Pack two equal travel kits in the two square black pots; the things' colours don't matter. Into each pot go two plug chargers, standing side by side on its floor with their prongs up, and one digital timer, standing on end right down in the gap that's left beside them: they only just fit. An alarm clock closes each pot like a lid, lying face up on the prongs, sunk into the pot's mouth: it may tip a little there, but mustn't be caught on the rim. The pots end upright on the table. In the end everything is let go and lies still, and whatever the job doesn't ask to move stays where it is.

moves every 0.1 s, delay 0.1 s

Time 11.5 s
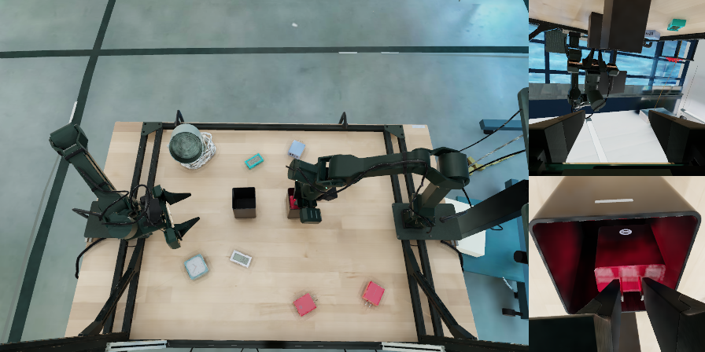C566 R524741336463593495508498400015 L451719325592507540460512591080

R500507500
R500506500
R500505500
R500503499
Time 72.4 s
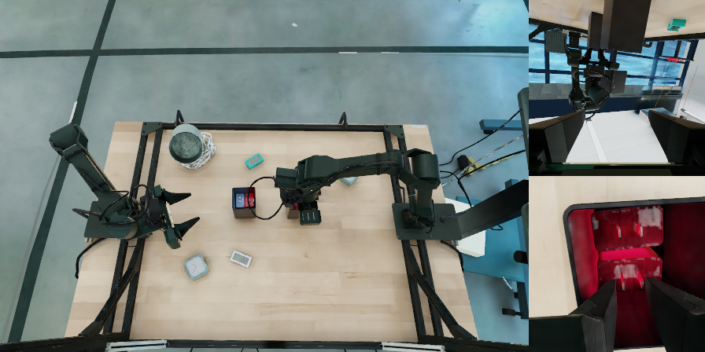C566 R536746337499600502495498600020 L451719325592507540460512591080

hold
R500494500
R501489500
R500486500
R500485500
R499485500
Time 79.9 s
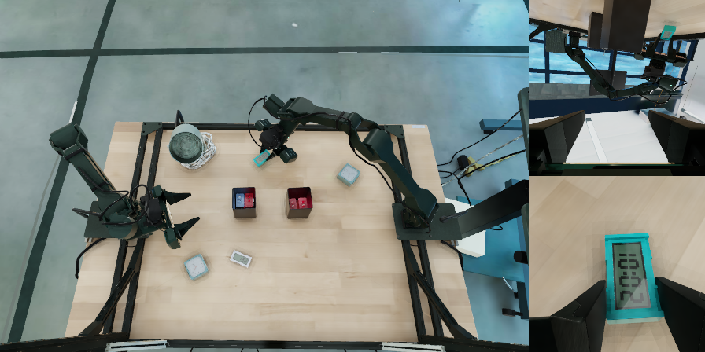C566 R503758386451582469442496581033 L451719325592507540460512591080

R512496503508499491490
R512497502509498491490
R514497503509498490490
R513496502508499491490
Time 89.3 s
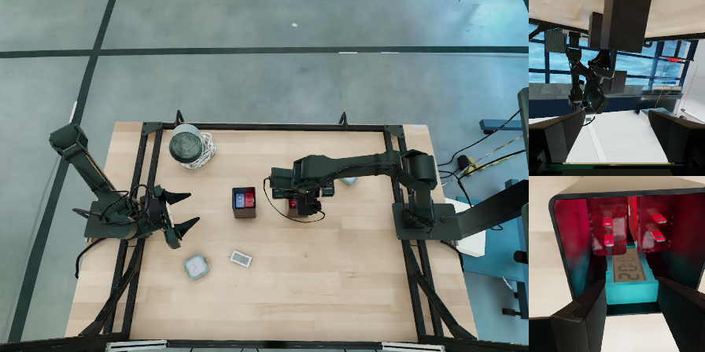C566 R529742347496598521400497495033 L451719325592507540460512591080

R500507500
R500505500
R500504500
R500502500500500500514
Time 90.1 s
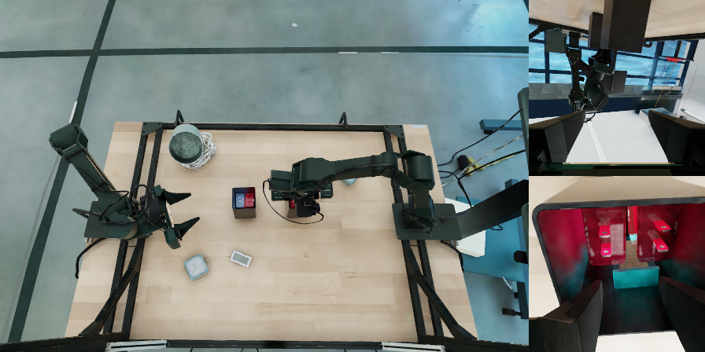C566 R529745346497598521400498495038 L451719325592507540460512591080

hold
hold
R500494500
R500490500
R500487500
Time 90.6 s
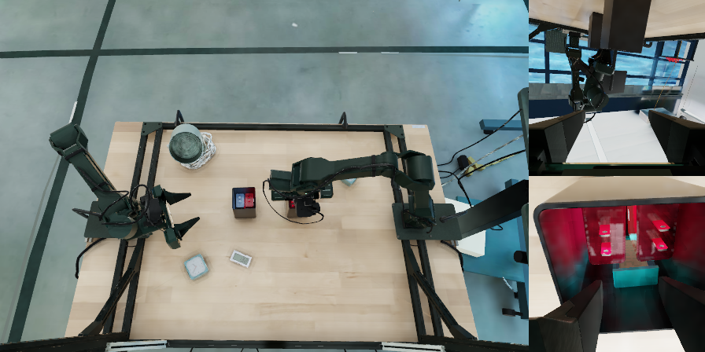C566 R529744346497598521400498495038 L451719325592507540460512591080

R500486500
R500486500
R500486500
R501487500500500500540
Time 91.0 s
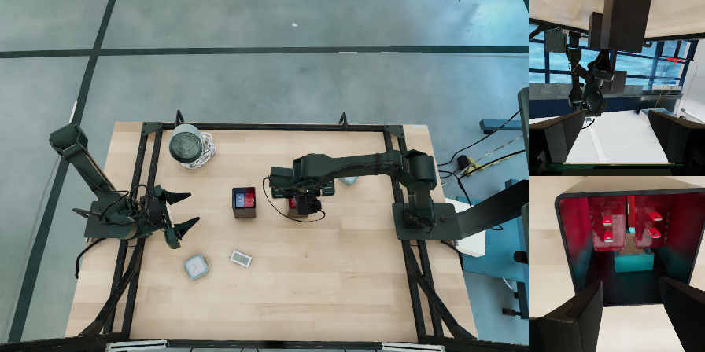C566 R529739346497598521400498494038 L451719325592507540460512591080

R501487500500500500540
R500485500500500500530
R500485500500500500511
R501491501
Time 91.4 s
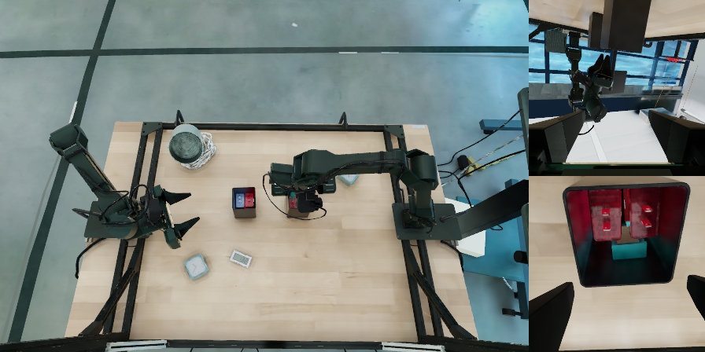C566 R529733346497598521400498494078 L451719325592507540460512591080

R500496501
hold
hold
hold
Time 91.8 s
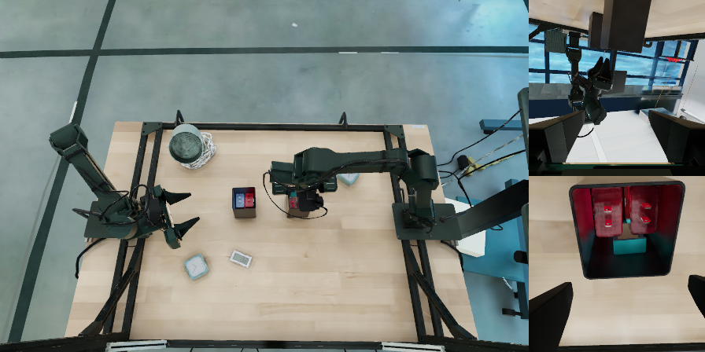C566 R529731346497598521400498495079 L451719325592507540460512591080

hold
R503502504499502500500
R512507514498506500500
R523513528497512500500
R535519537495518501500
R546523539493522501500
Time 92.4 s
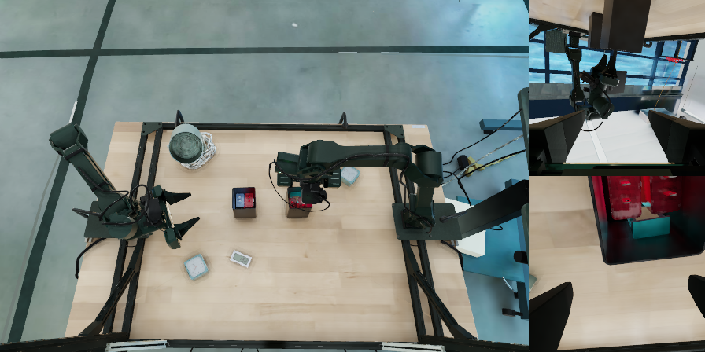C566 R536735354499598518400498506079 L451719325592507540460512591080

R555526538492524502500
R560528532492525502500
R561529524493525502500
R557526515494524503500
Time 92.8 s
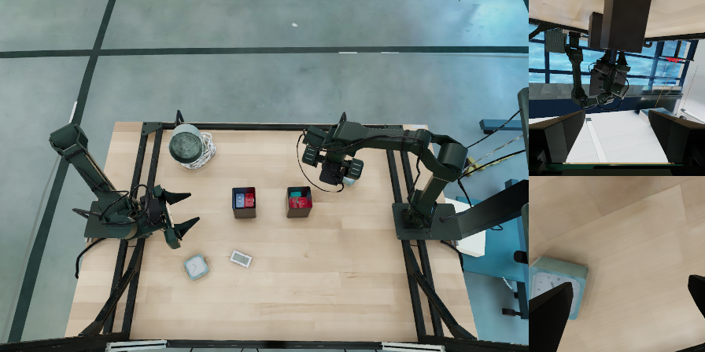C566 R559745368501600508408498539079 L451719325592507540460512591080

R549523507495520503500
R538518502496515502500
R523511500497510501500
R509504500499504501500
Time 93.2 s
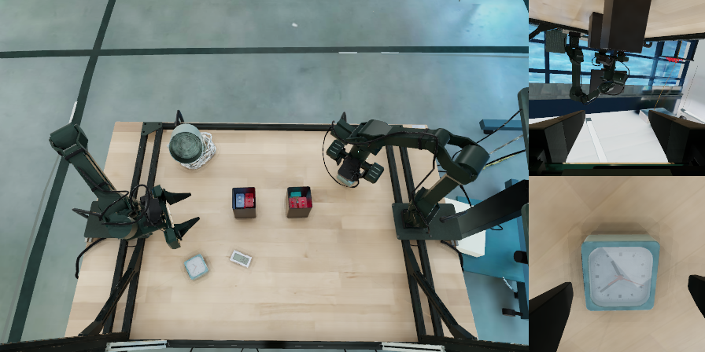C566 R578753370499600502421498561079 L451719325592507540460512591080

hold
hold
hold
hold
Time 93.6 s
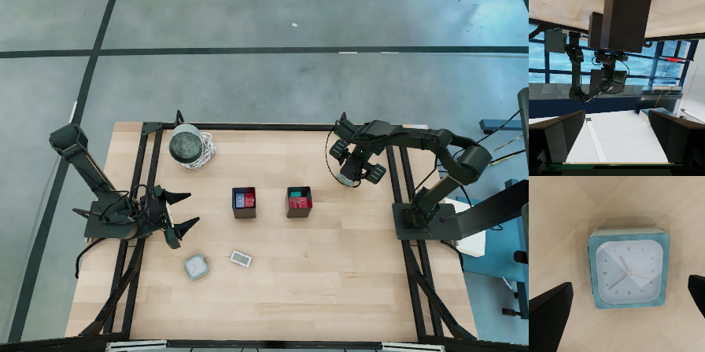C566 R579754370498600501423498563079 L451719325592507540460512591080

R499505499
R499510498
R499513499
R500512500
R500510500
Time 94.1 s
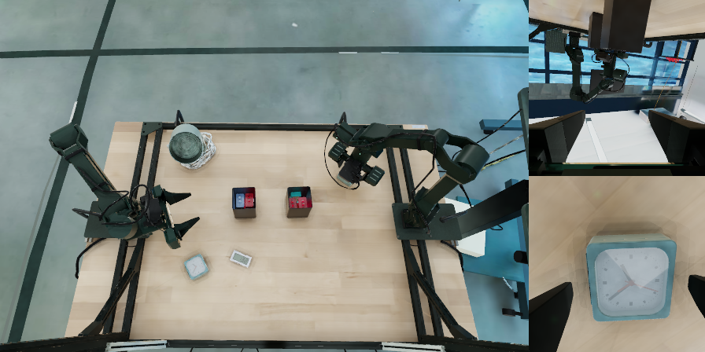C566 R578757370498600501422498563079 L451719325592507540460512591080

R500505500500501500460
R500502500500501500460
R499500501500500500460
R500500500500500500460
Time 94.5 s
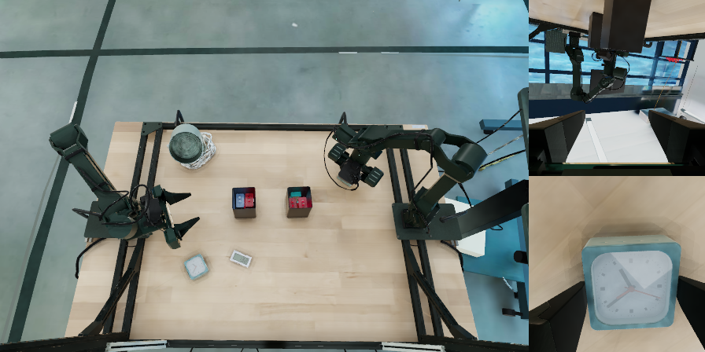C566 R579759370498600501423498563058 L451719325592507540460512591080

R499500500500500500460
R500501500500500500460
R500495499
R500488499
R498484501
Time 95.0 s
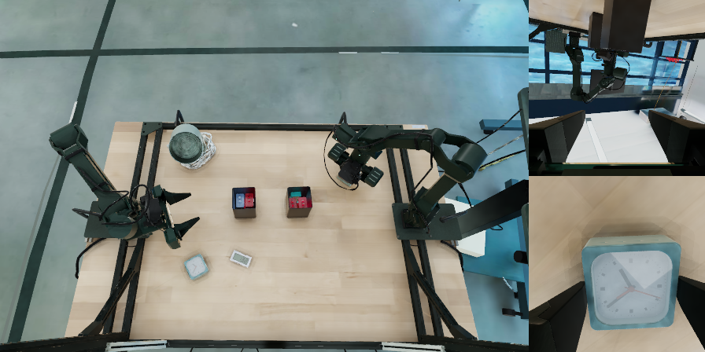C566 R578758370498600502423498563058 L451719325592507540460512591080

R500484501
R500484501
R500484500
R500490500
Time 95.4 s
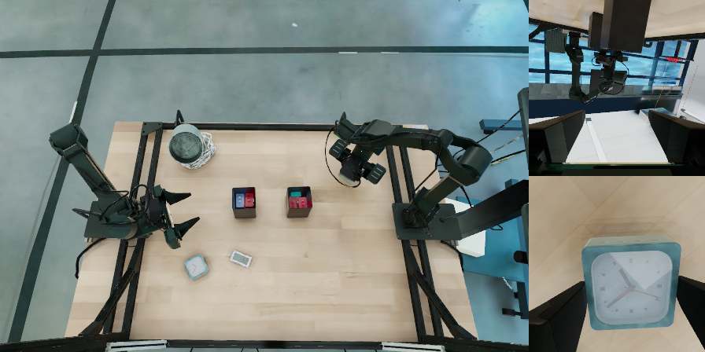C566 R578752370498600501423498563058 L451719325592507540460512591080

R500496500
R500499500
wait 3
R496498500
R489494501500497500490
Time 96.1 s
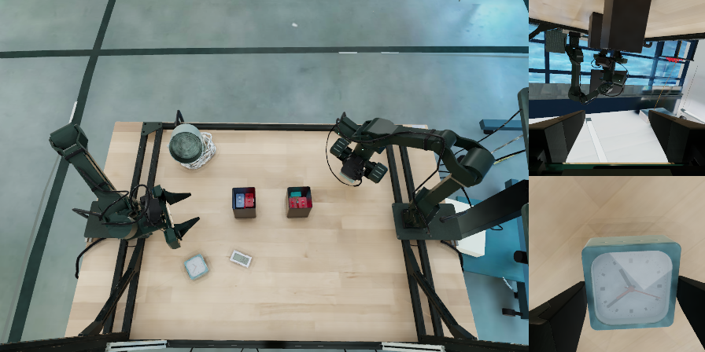C566 R578750370498600501423498563058 L451719325592507540460512591080

R480488500500493500490
R470481498500489500490
R462477493500486500490
R457473488500484500490
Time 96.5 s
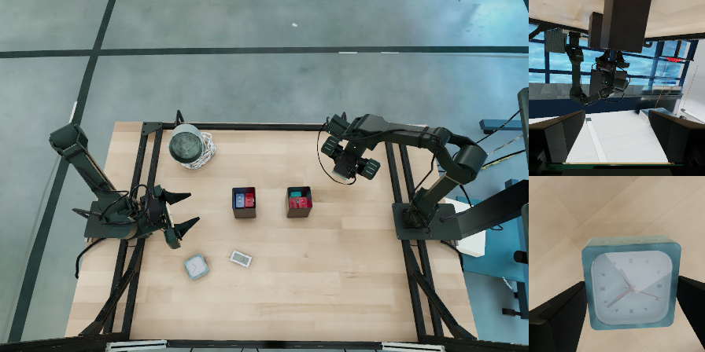C566 R569745370498600501416497555058 L451719325592507540460512591080

R454471483500483500490
R452469478500482500490
R454470472500481500490
R458471467500481500490
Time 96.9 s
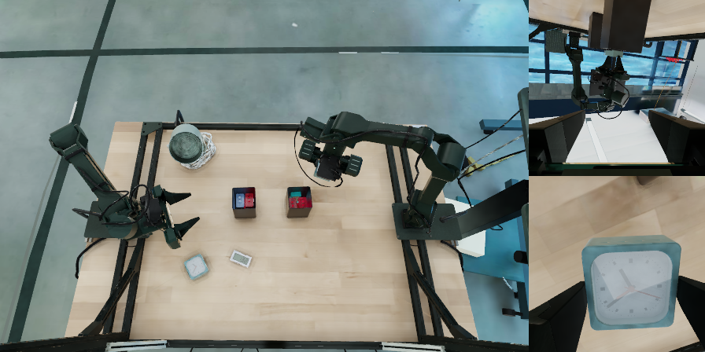C566 R549734363498600501406497533058 L451719325592507540460512591080

R463472465500482500490
R469475464500483500490
R475479465500485500490
R481483470500487500490
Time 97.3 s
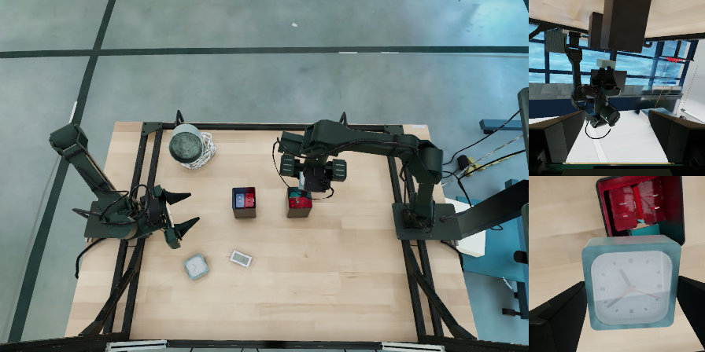C566 R534723349498600500400498509058 L451719325592507540460512591080

R487488477500491500490
R493493486500495500490
R497497495
hold
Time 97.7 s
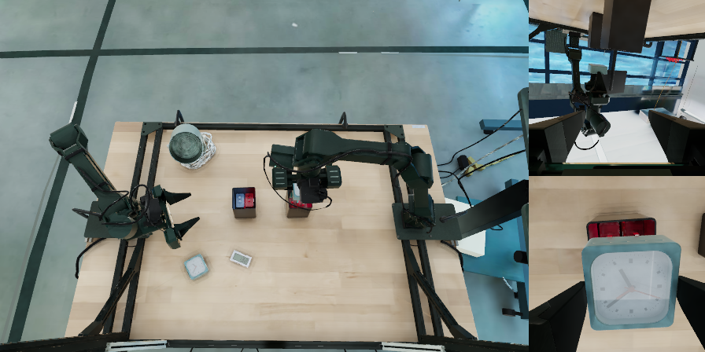C566 R529719341498600500400498497058 L451719325592507540460512591080

hold
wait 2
R501506500
R500512500
R500516500
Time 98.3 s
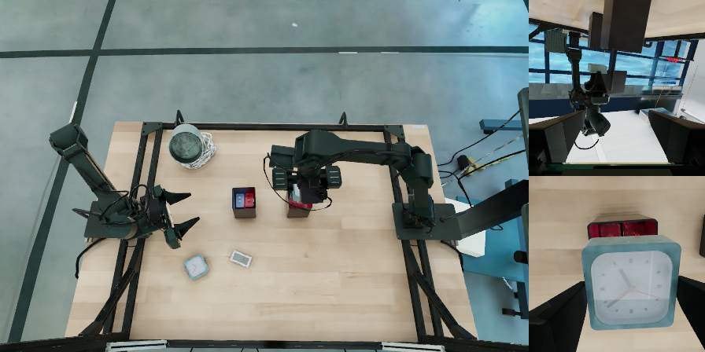C566 R530721341498600500400498497058 L451719325592507540460512591080

R499515501
R500514501500499500490
R500514501
R500514500
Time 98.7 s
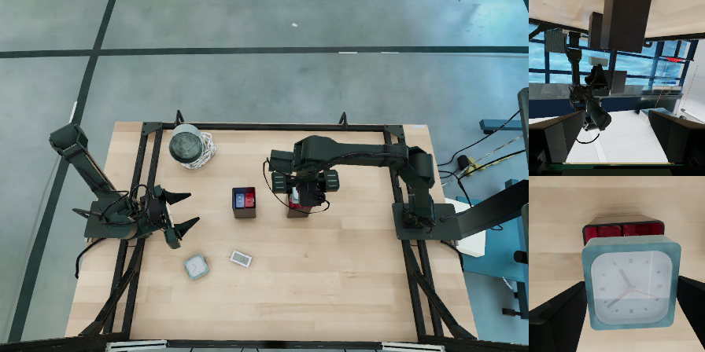C566 R530727341498600500400498497058 L451719325592507540460512591080

R500513500
R500509501
R500508501
R500507500
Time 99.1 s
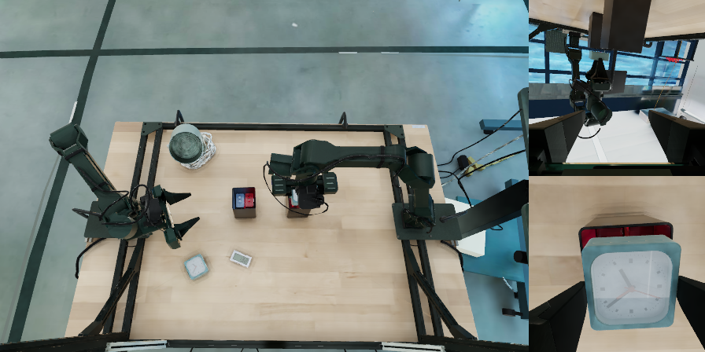C566 R530731341498600500400498496058 L451719325592507540460512591080

R500508500
R499508500
R500507500
R500505500
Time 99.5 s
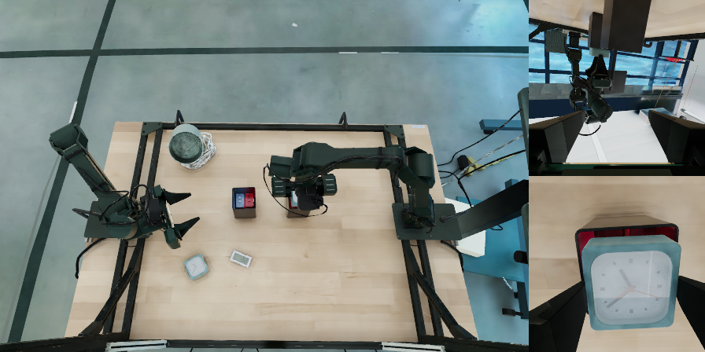C566 R530734341498600500400498496058 L451719325592507540460512591080

R500504499
R500504498
R501505498
R501505498
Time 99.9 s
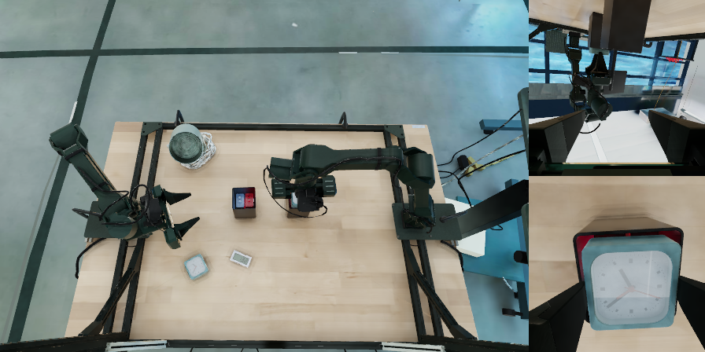C566 R530736340498600500400498496058 L451719325592507540460512591080

R500503498
R500502500
R500502500
R500502500500499500514
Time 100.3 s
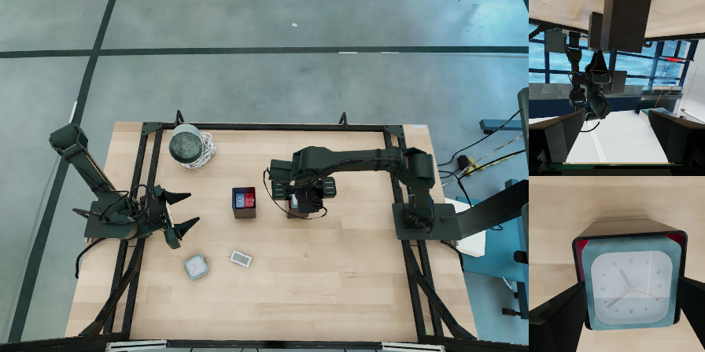C566 R530737340498600500400498496058 L451719325592507540460512591080

R500500500500499500512
R500500500500500500510
hold
hold
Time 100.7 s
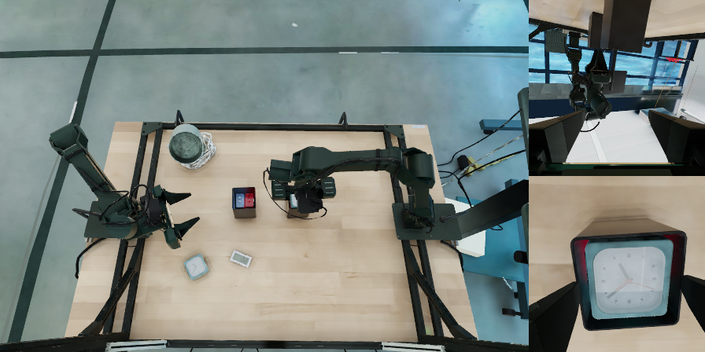C566 R529738340498600500400498496068 L451719325592507540460512591080

hold
R501494500
R501488500
R499490500
R500497500
